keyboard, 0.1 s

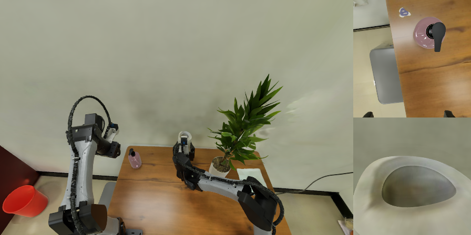R 61 686 457, 7 15 99, 100 -5 -7, 69. L -282 629 363, 6 96 28, 98 -1 -17, 57. Camera 890, 2 72 69, 100 -3 0

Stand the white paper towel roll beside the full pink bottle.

R> a15 r1 s2 q4 x11
